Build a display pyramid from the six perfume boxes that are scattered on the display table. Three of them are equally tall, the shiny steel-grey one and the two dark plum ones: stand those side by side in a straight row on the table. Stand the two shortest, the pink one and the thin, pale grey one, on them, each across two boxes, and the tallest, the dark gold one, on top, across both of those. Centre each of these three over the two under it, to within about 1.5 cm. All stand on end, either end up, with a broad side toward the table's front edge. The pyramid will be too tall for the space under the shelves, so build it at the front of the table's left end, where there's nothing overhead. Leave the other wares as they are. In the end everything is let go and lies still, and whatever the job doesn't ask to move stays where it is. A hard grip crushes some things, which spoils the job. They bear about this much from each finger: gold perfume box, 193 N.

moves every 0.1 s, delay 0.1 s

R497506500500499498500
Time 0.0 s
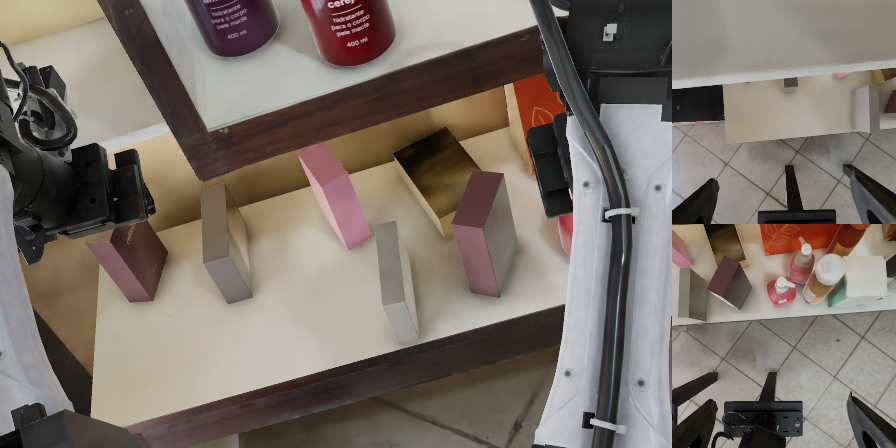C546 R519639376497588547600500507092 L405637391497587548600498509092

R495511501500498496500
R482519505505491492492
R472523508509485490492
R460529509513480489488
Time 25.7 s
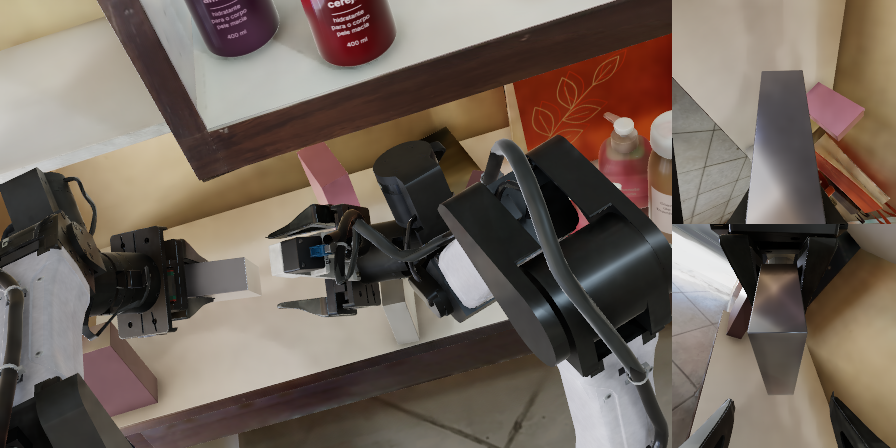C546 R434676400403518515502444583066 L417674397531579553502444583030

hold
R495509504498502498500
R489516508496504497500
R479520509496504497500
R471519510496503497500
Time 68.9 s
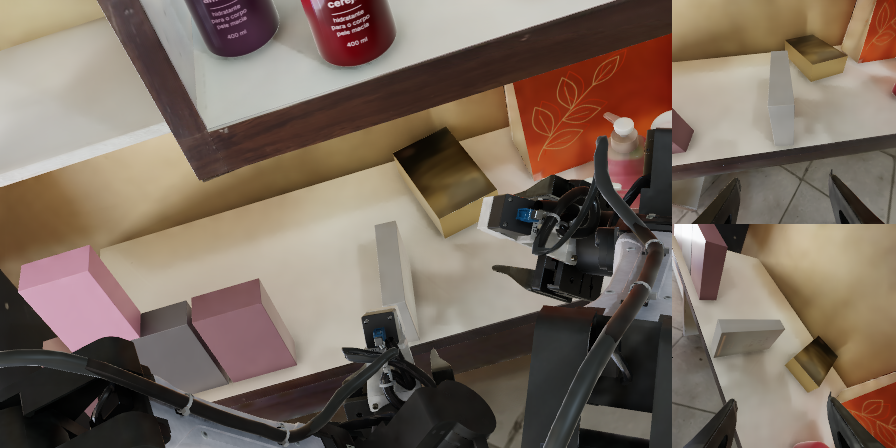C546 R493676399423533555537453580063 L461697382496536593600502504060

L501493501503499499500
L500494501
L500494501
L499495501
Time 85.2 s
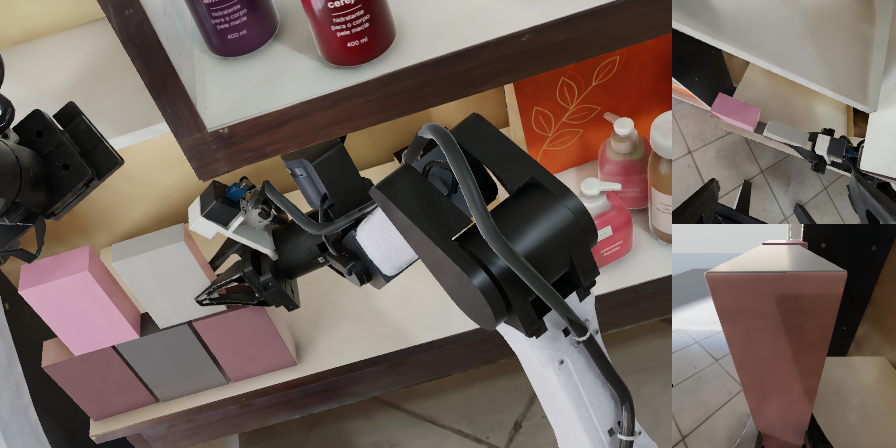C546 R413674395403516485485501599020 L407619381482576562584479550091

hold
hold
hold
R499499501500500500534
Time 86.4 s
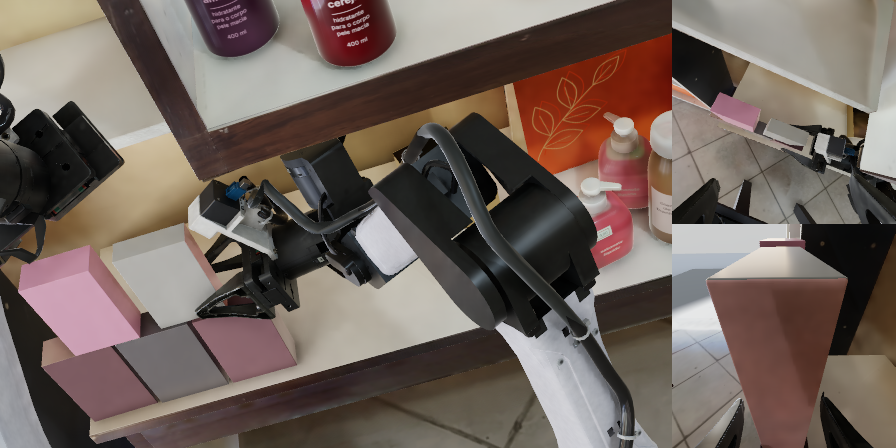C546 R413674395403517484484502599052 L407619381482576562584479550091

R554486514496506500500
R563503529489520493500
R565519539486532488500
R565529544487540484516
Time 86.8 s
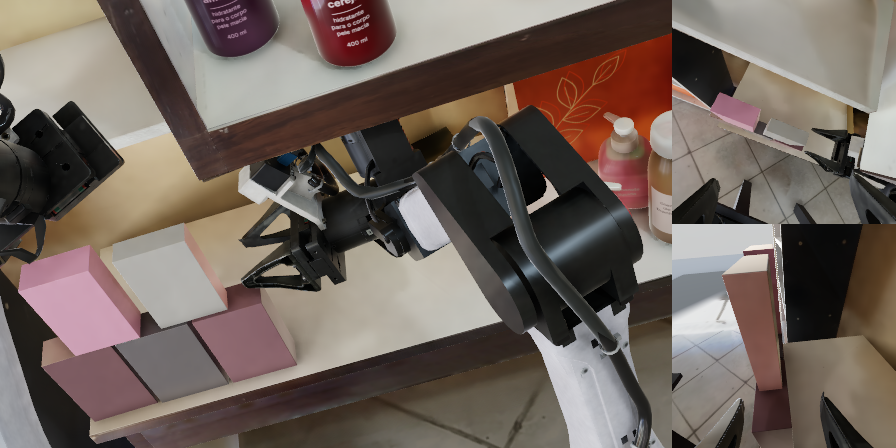C546 R429673402402519494496510599052 L407619381482576562584479550091

R565531548489544482516
R568530549493546480521
R572529549495547478514
R577524550497547477517
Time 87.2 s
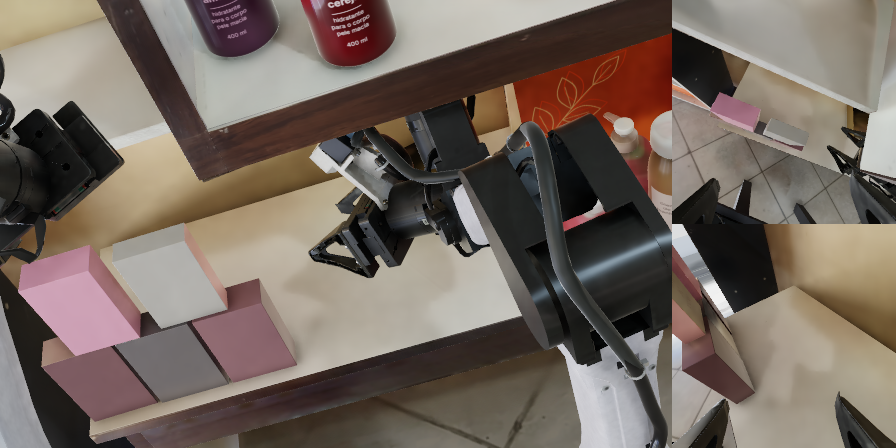C546 R448682416413539530540520590078 L407619381482576562584479550091

R580517551499548477510
R577515544498544478505
R572512537496541480500
R560508528496533483500
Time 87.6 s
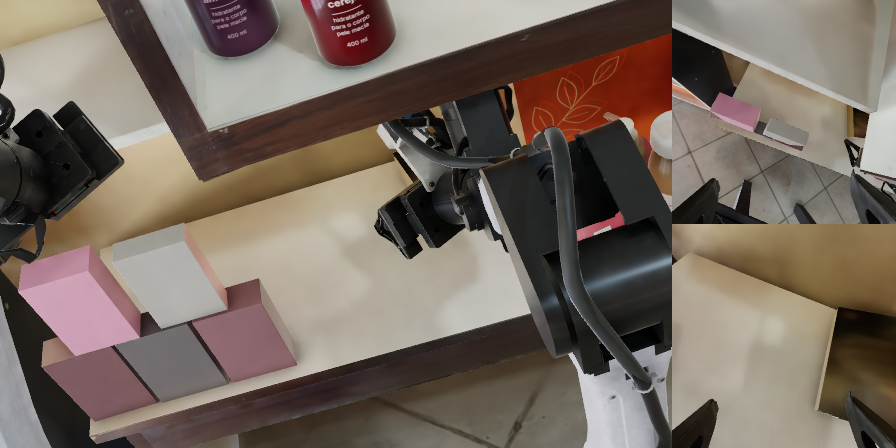C546 R469691428444560557577512562091 L407619381482576562584479550091

R549508521495527486500
R536507514496519490500
R527506510497514493500
R515499505500508496500
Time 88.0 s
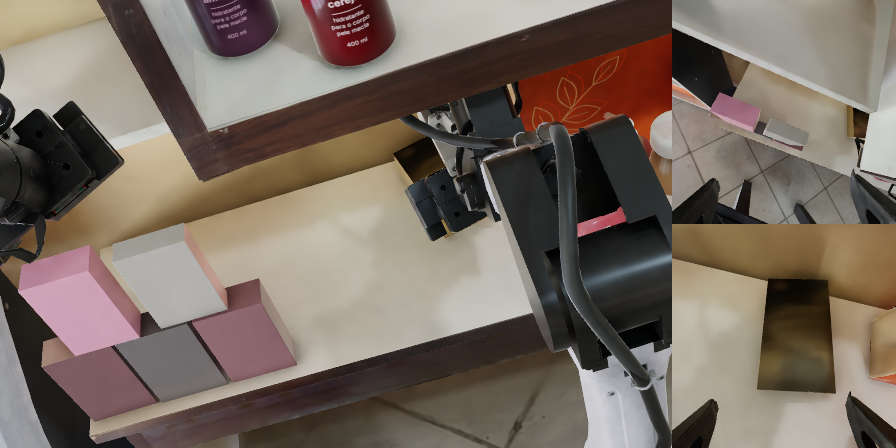C546 R481694432467571563590504543091 L407619381482576562584479550091

R505493503503504498500
R502492502503502499500
R503493502503502500500
R503492502503502500500
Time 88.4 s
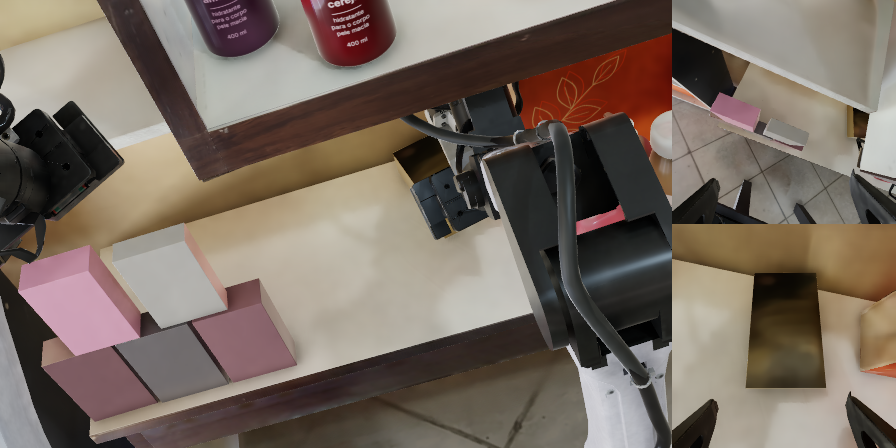C546 R483695433471572563592503539091 L407619381482576562584479550091

R503493502503502500500
R503492502503501500500
R502493502503501500500
R502493501
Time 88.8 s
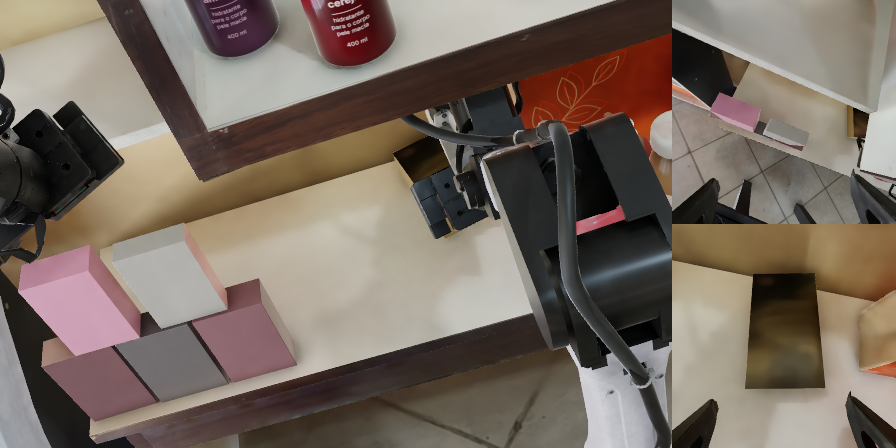C546 R483695433471572563592503539091 L407619381482576562584479550091

R502494501
R502496500
hold
R501502499
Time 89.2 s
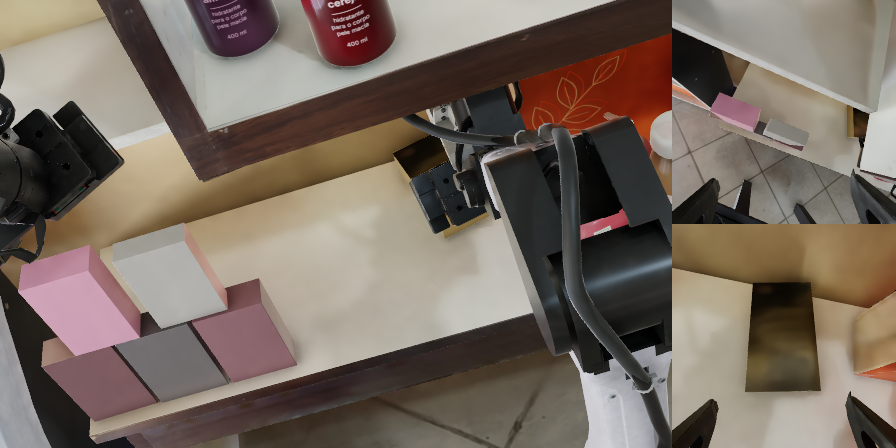C546 R483693434471570565592502538091 L407619381482576562584479550091

R501502499
R501502498
R501502498
R501502498
R501503498
R500503498
R500503498
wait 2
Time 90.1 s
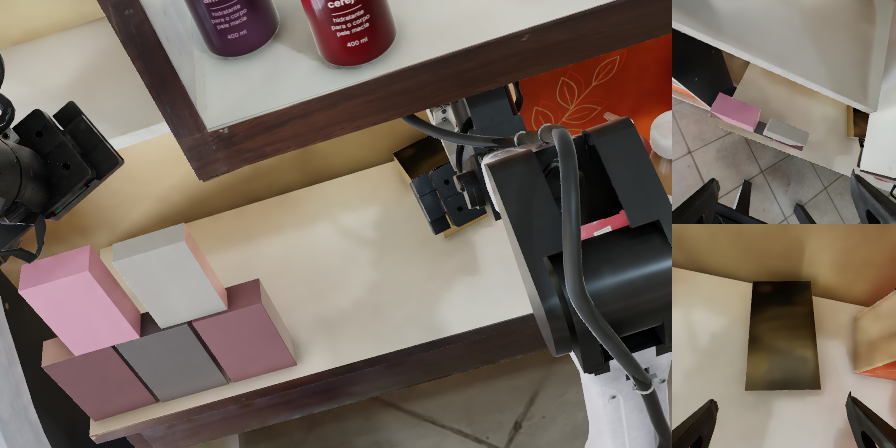C546 R483693433471570565592502538091 L407619381482576562584479550091

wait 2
R497506506499501500500
R494513513
R492522517
R490528519497500499500
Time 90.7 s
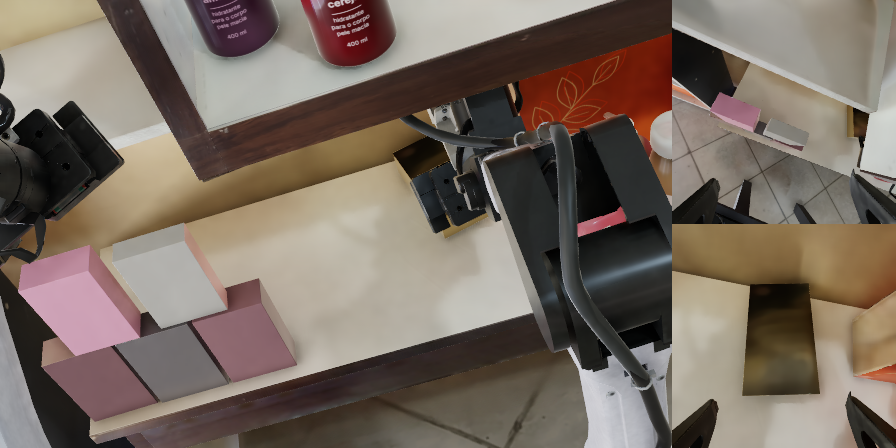C546 R483695435472570566593502537091 L407619381482576562584479550091

R488525521
R487520523499499499500
R487520522
R487521521
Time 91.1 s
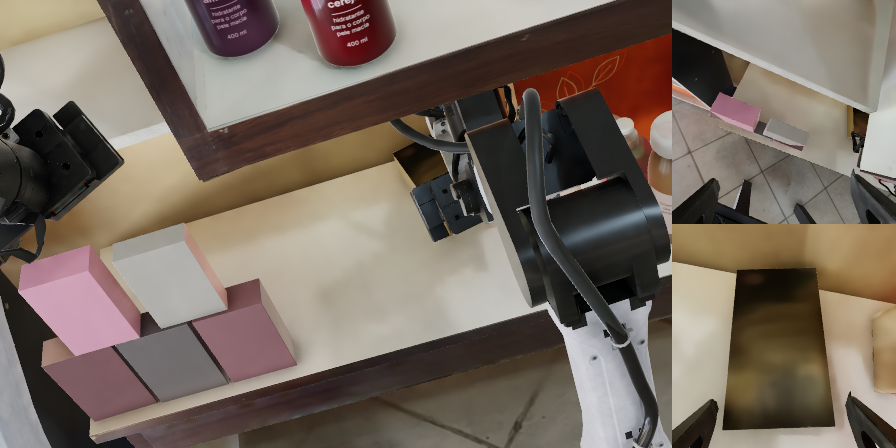C546 R481704439473572564593502537091 L407619381482576562584479550091

R488519518499499500500
R489517516
R491502514501499501500
R493490512503499501500
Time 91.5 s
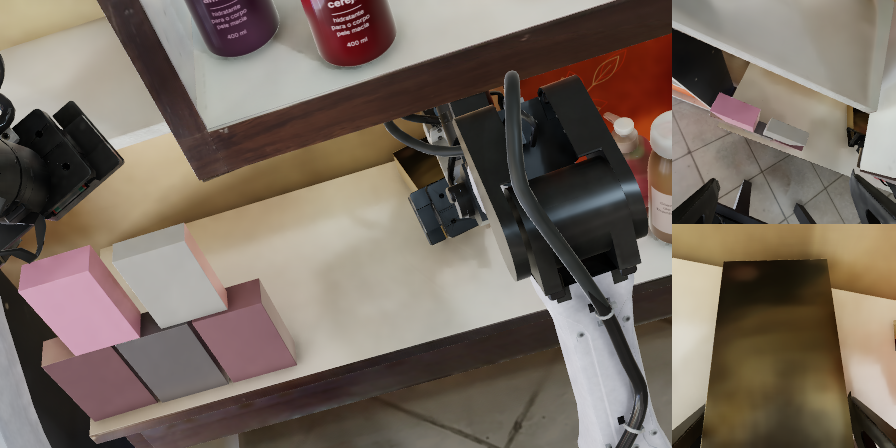C546 R480709443473573563593503537091 L407619381482576562584479550091

R494489510503499501500
R494490510503499501500
R494490509503499501500
R494490509503499501500
R494490509503499501500
R494490509503499501500
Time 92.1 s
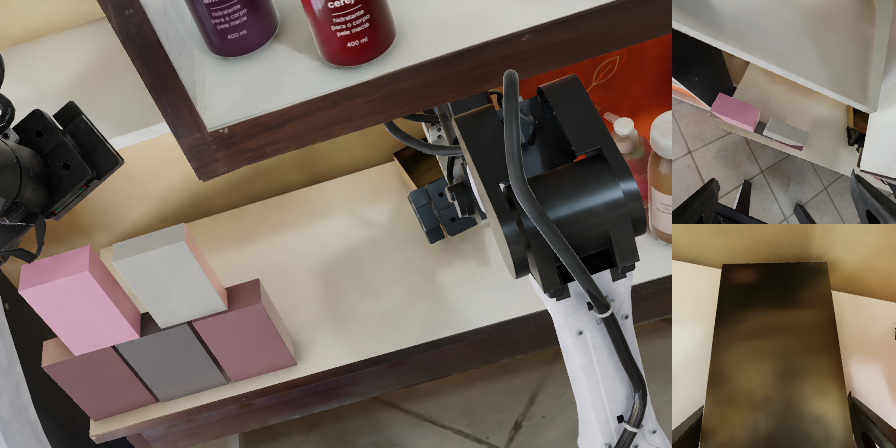C546 R480709444473572563593502537091 L407619381482576562584479550091

R494492508
R495496504
R497499501
hold
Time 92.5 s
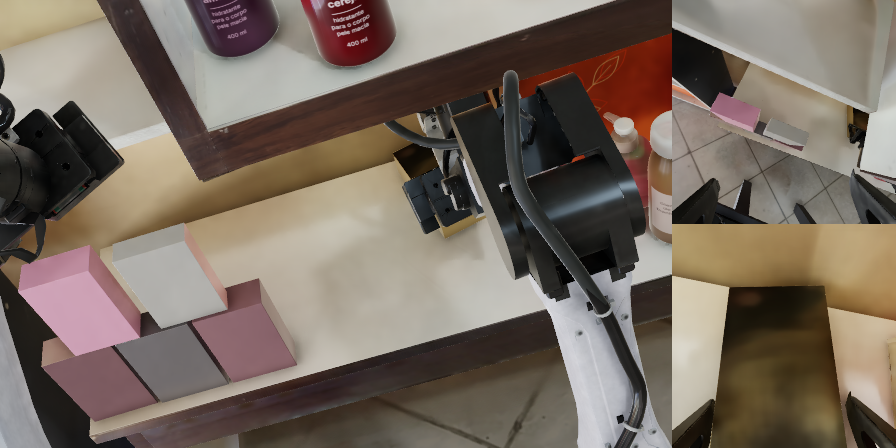C546 R479707446472571565593502537091 L407619381482576562584479550091

hold
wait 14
R500502500500500500460
R500502500500500500460
R500502500499500500460
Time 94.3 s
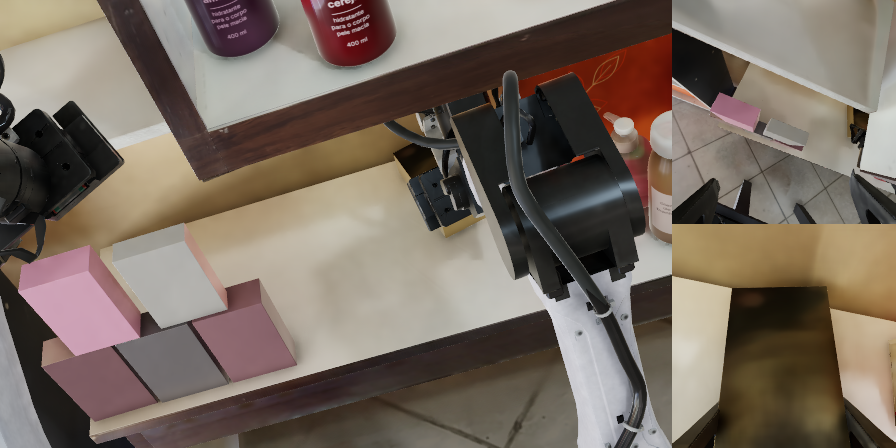C546 R478707446472570565593502537076 L407619381482576562584479550091

R500502500499500500460
R500501500500500500460
R502486505504500496490
R504472509508501493490
R506471501513502489490
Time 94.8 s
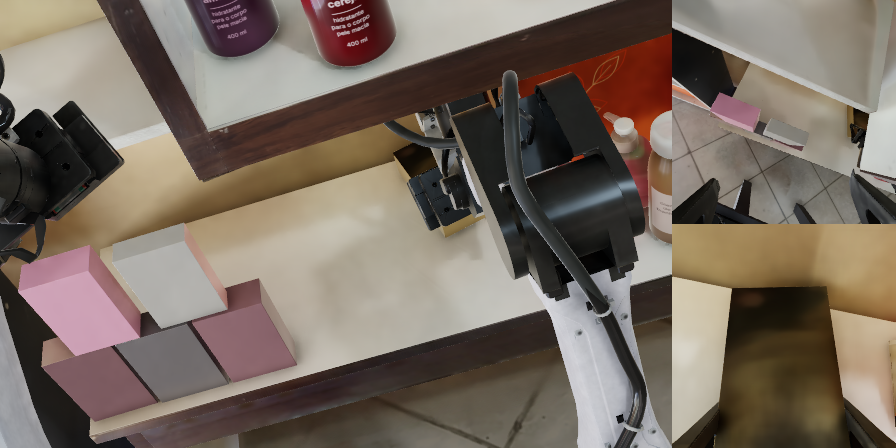C546 R478706446473571565593501537075 L407619381482576562584479550091

R509472492519503486490
R505464475524505487490
R502459461526506488490
R491450449529506496490
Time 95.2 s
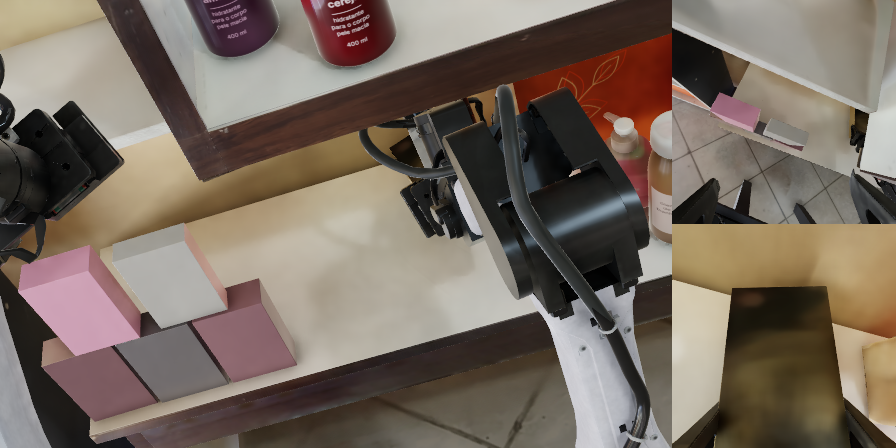C546 R478701442481561577592484535075 L407619381482576562584479550091

R484443444532505504490
R480444439530503510490
R481449437527501513490
R481454436524499513490
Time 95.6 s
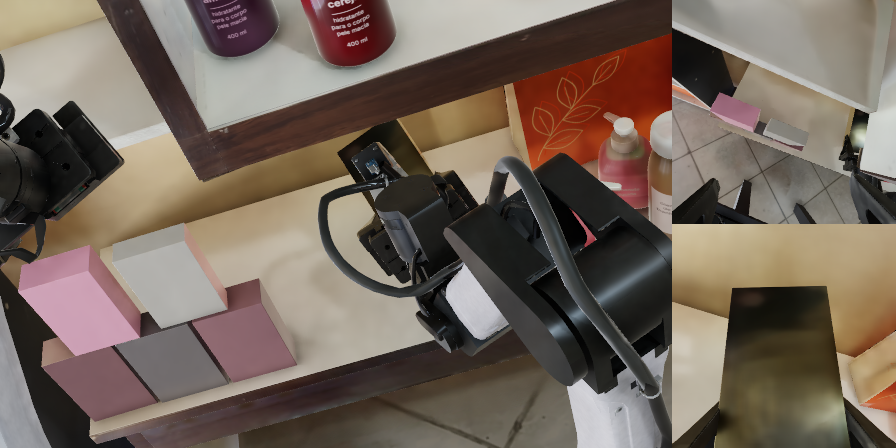C546 R466684424476529593592477531075 L407619381482576562584479550091

R481456437522496513490
R479458436518493514490
R478460436516490515490
R472465436510483518490
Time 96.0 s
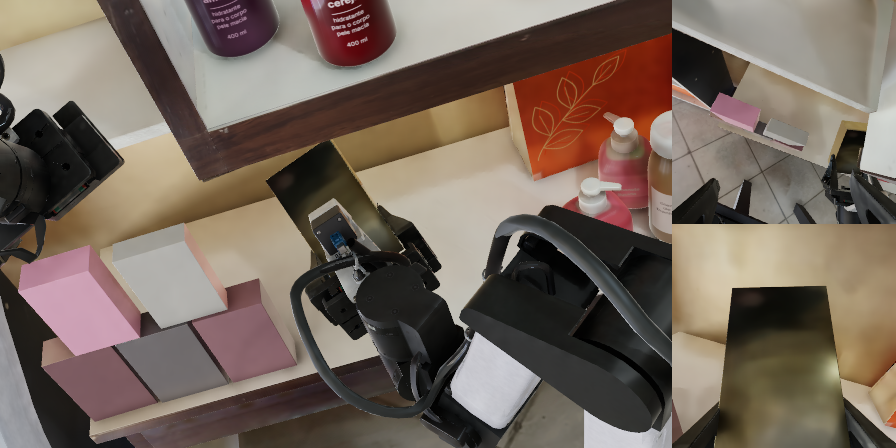C546 R452670403461500592591484538075 L407619381482576562584479550091

R467470437504477520490
R462477447499477517490
R459478455497478515490
R461472472502490506490
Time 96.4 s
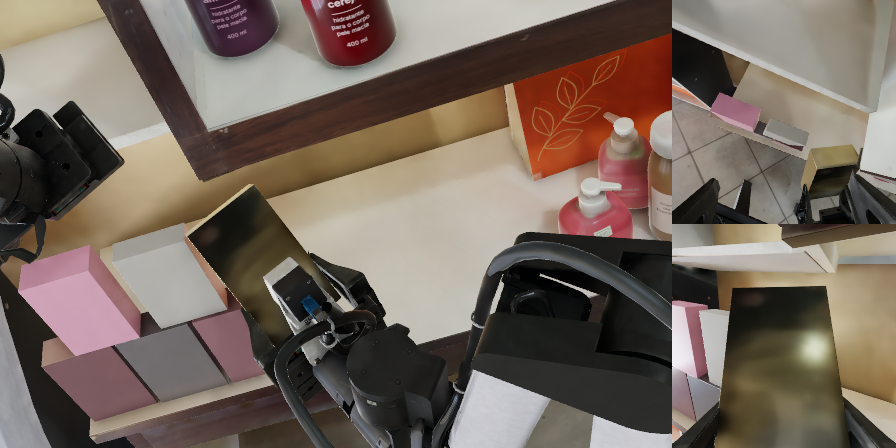C546 R438662383441487580581496559075 L407619381482576562584479550091

R461464484508499499490
R461453498513507496490
R462447510516513494490
R468448519515515496490
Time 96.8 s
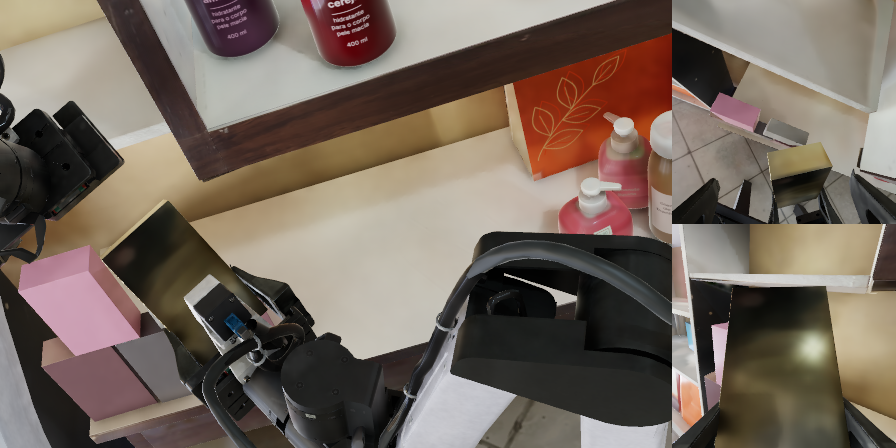C546 R422652378437483576577491563075 L407619381482576562584479550091

R475453522512515497490
R485465518508511498490
R492473513506508499490
R498488504503504499490
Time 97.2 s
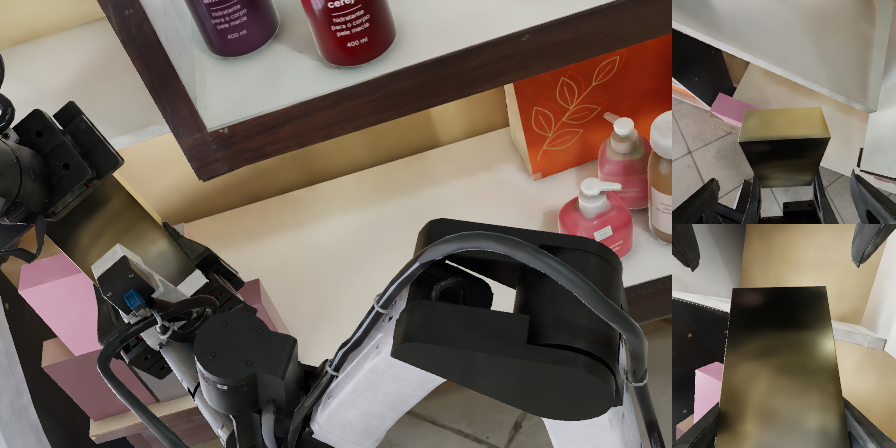C546 R412641384445476580584482552075 L407619381482576562584479550091

R501500498500501499490
R502501497
R503499498
R503498498
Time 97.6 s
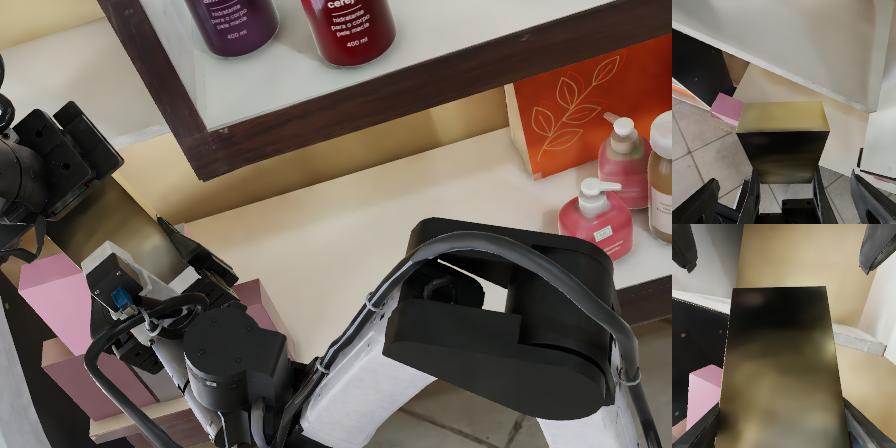C546 R411640384447477581585480550075 L407619381482576562584479550091

R503498498
R503498498
R503498498
R503498498
R503498498
R503498498
R503498499
R503496499
R503495500
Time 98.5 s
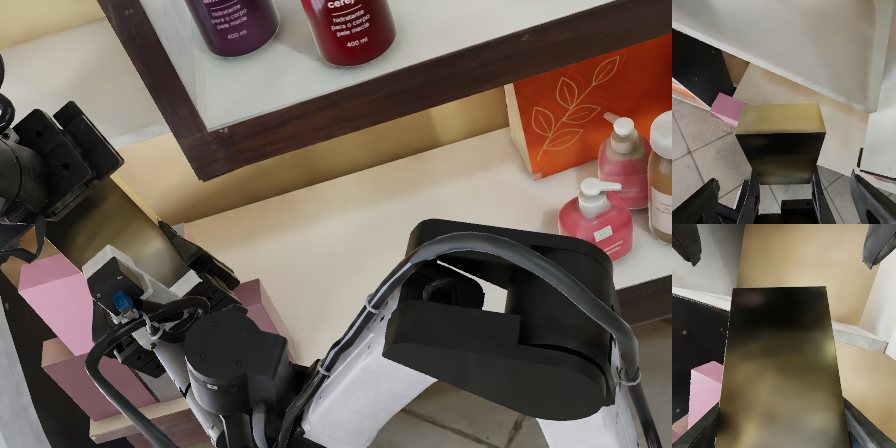C546 R411641384446478581584480550075 L407619381482576562584479550091

R502495500
R501497500
hold
hold
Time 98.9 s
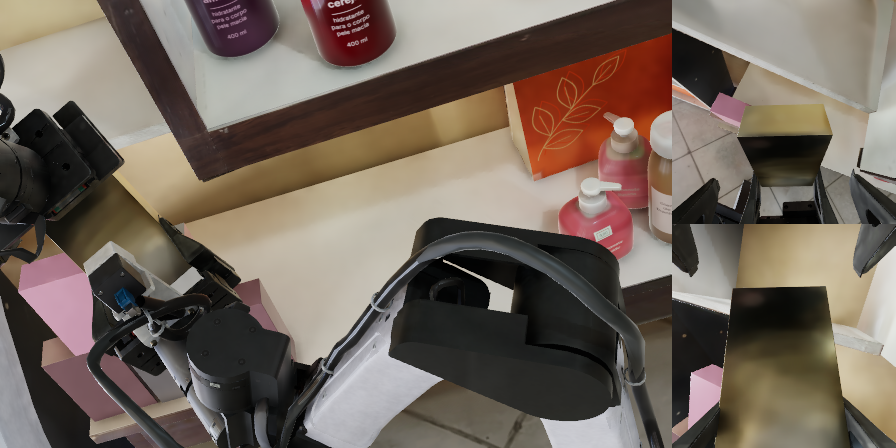C546 R412640384447477581584481550075 L407619381482576562584479550091

hold
L499509504499500499500
L498519509497501498500
L497527512496501498500
L496529513496500498500
L495527512
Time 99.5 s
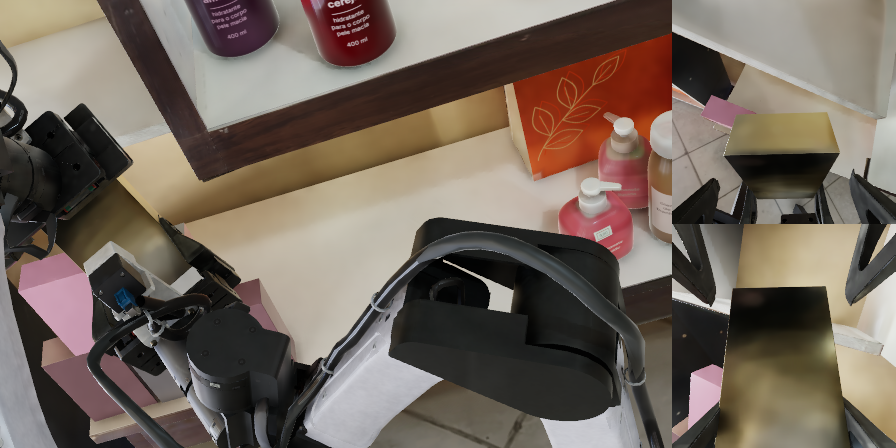C546 R412640384447477581584481550075 L406624385483577561584479550091

L495526511
L496523508
L496520505
L497505501501500500500
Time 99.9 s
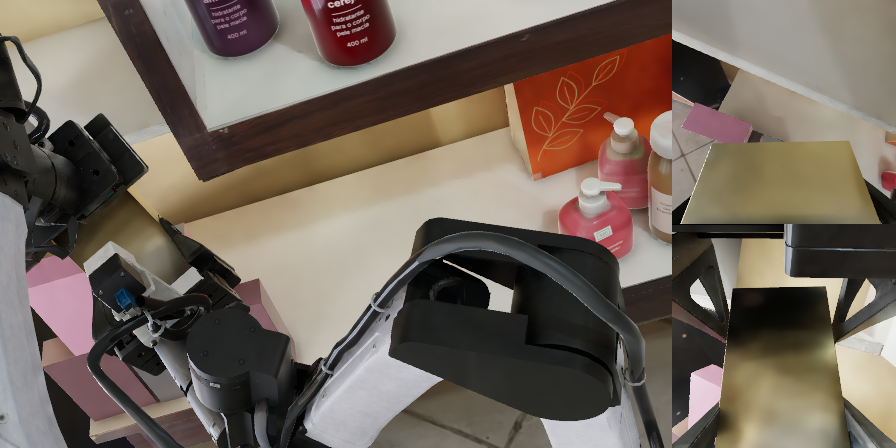C546 R412640384447477581584481550075 L405632391484578560584479550091

L498493498503500501500
L499491498503500501500
L499491498503500501500
L499492497503500501500
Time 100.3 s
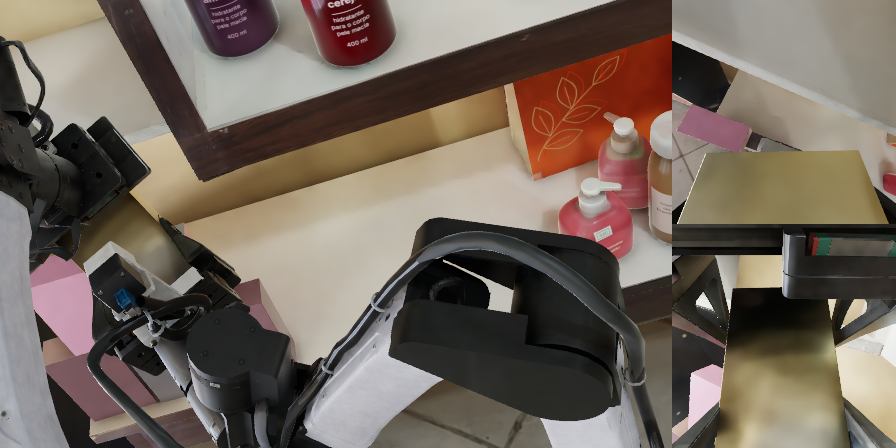C546 R412640384447477581584481550075 L405633391484578560584479550091

L499493497503500501500
L499493497503500501500
L499493497
L499494498
L499496500
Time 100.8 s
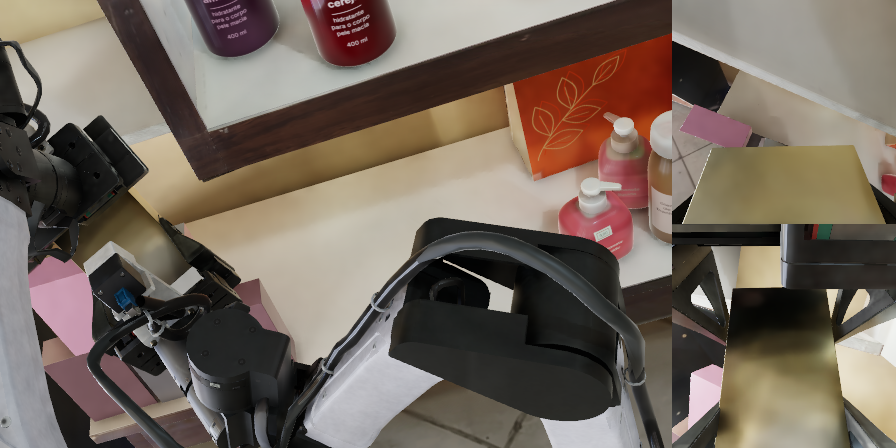C546 R412640384447477581584481550075 L405632391483577561584478550091

L499498500
hold
hold
hold
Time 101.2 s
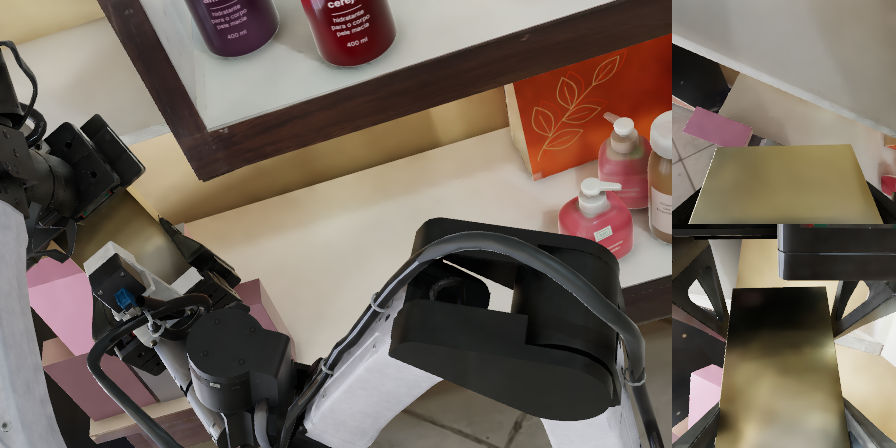C546 R412640384447477581584481550075 L405631391483576562584478550091

hold
hold
L500500500500500500460
L500500500500500500460
L500500500500500500460
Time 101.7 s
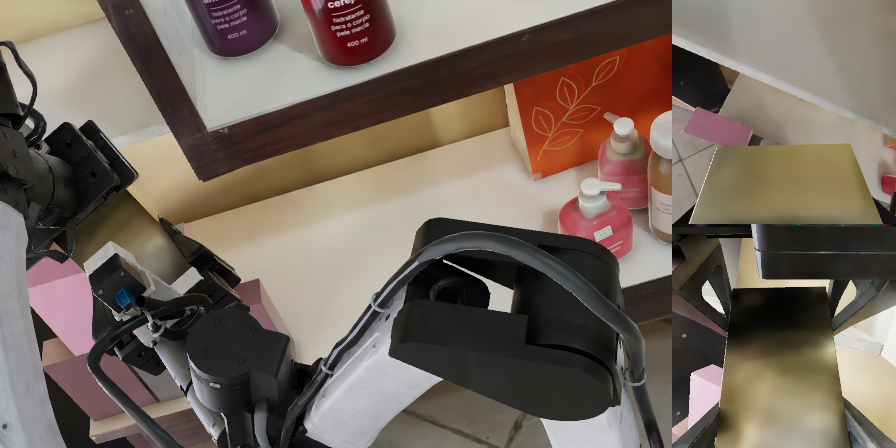C546 R412640384447477581584481550075 L405631391483576562584478549074

L500500500499500500460
L500500500500500500460
L500500500500500500460
R500500500500500500517
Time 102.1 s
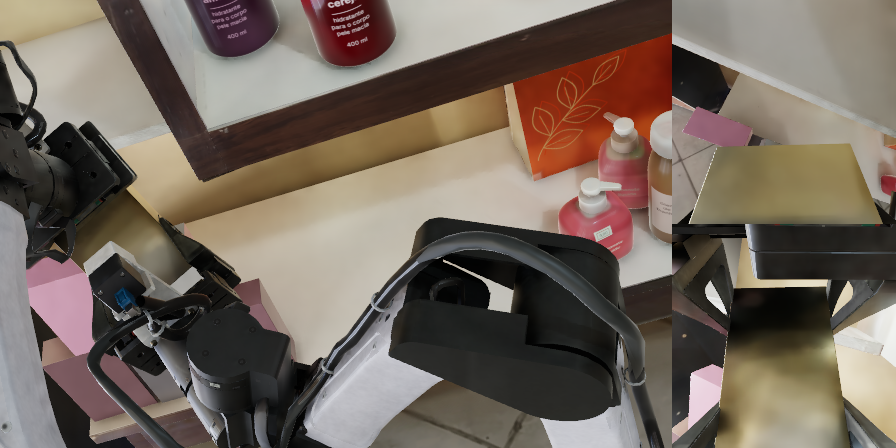C546 R412640384447477581584481550075 L405631391483576562584478549072

R500500500500500500517
R500500500500500500515
R499502500
R499503500
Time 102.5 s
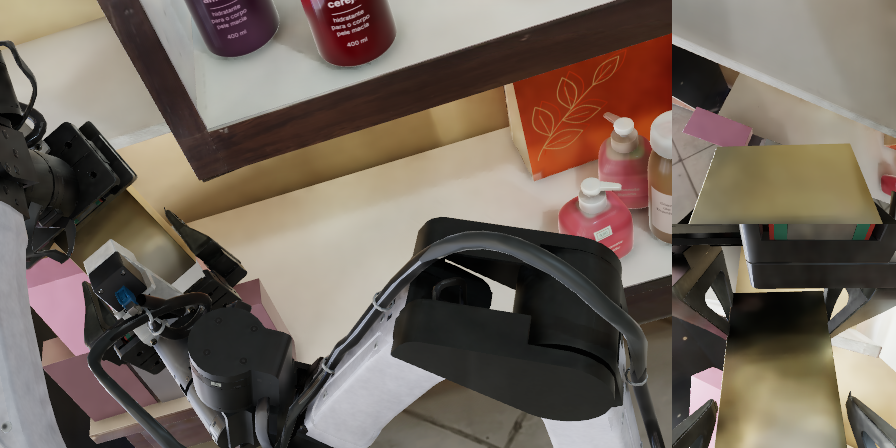C546 R412639384447476581585481550091 L405631391483576562584478549072

R499503501
R506504496500502498500
R514505492501504497500
R522510484501505496500
R526516479500506494500
R528522477495504496500 L504497500501505501490
R530524476490502499500 L507495500503510502490
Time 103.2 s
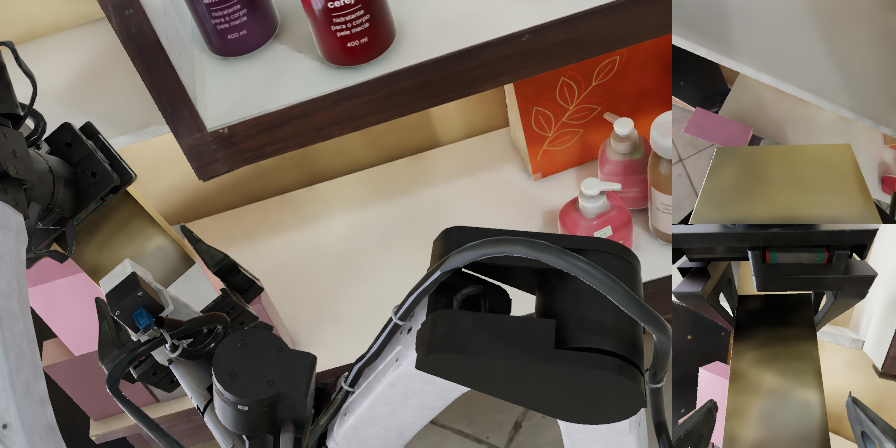C546 R417640377447475581585481550091 L405631391483576562584478549072

R532520489489504498500 L507486499509515506490
R533516501489507496500 L507478498514518510490
R529513509492508496500 L503470500521519517490
R523510509494507497500 L499468503524519521490
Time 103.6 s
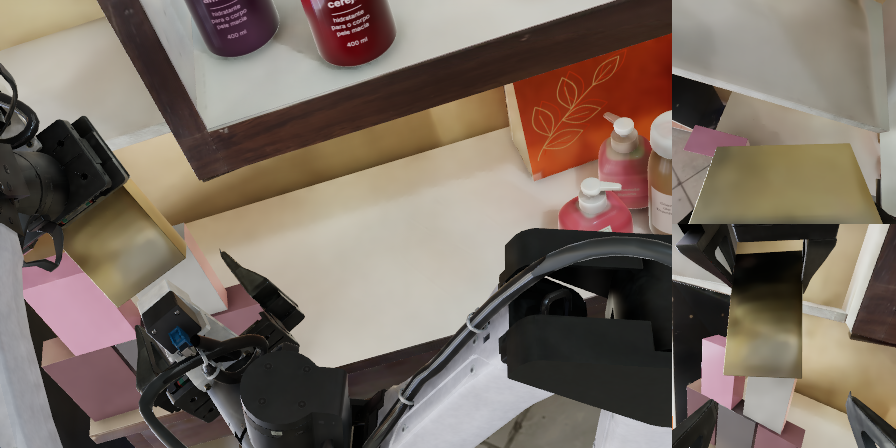C546 R426644373448485584585482550091 L405625391486567573591479536072

R515512507496506497500 L494479507522517523490
R510512505498504497500 L492493509518514524490
R504505501499503500500 L492510509511511520490
R500498497499501503500 L491520507506508516490
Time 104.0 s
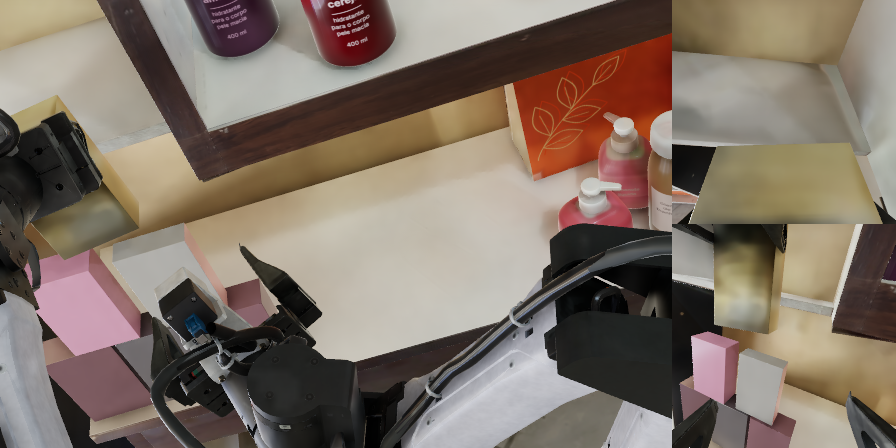C546 R429644373450488586586484548091 L400615394483538591598494520072

R500498497 L493519504503506511490
L496514502502504507490
L500510501500503503490
L501508501498503501490
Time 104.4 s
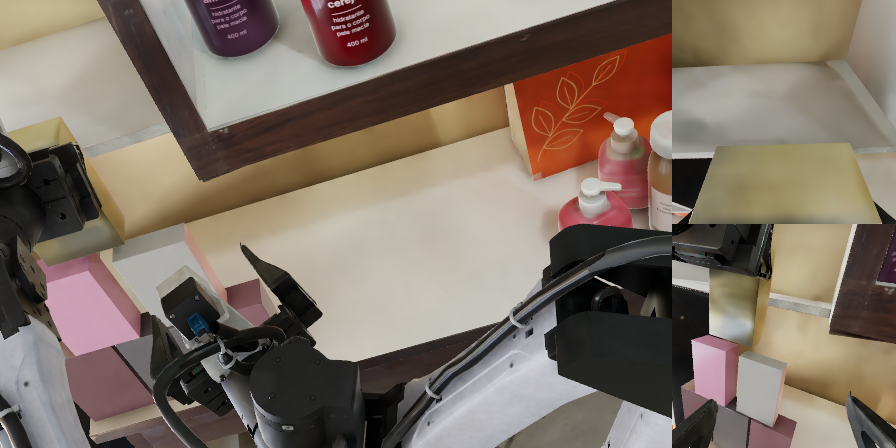C546 R429643373450487586587486548091 L397621396483532593598504517072

L501506501
L501505501
L502505502
L502505502
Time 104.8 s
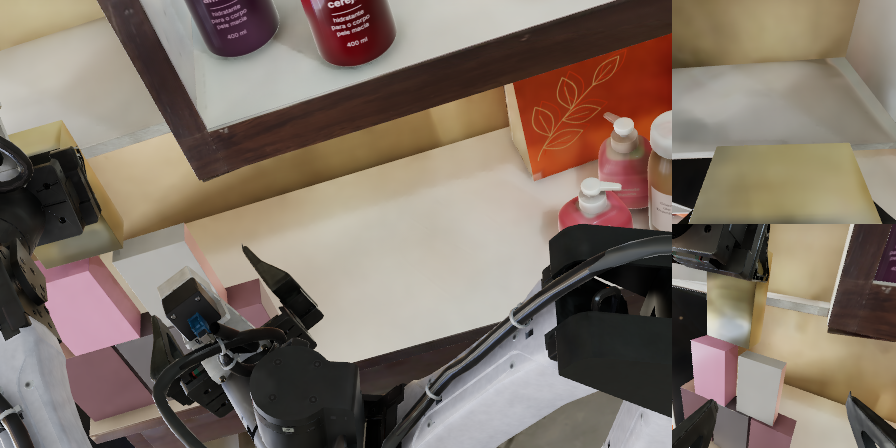C546 R430643373451487586587486547091 L396621396483533593599505516072

R498501500 L502505502
L502505502
L502505502
L501504501
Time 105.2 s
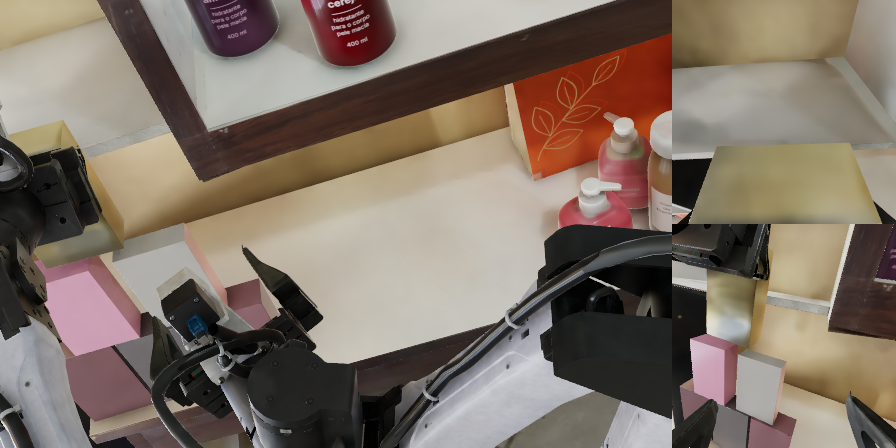C546 R429643373451487586587486547091 L397621396484533593599505516072

L501504501
L501503501
L500502500
hold
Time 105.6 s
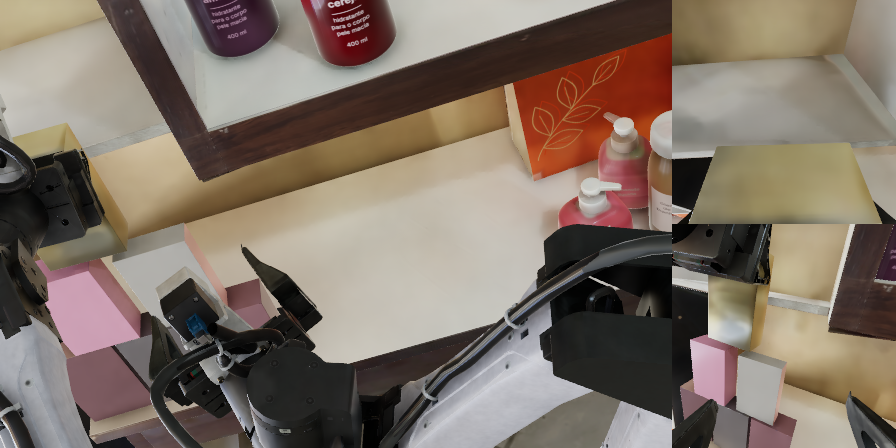C546 R429643373451487586587486547091 L397623396485534593599505515072

hold
hold
L501498499502499499490
L502497499504499499490
L503498499504499499490
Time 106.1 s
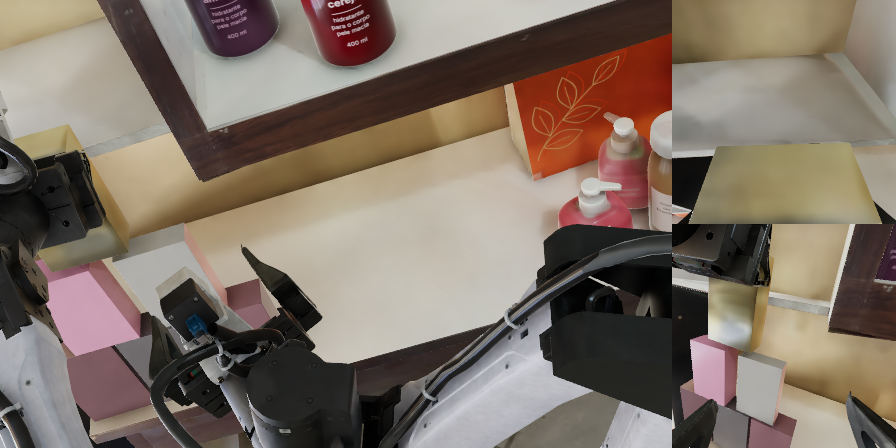C546 R429643373451487586587486547091 L397623396485534593599504515072

L503498498504498499490
L503498498503498500490
L501499498503498500490
L498501498501498500490
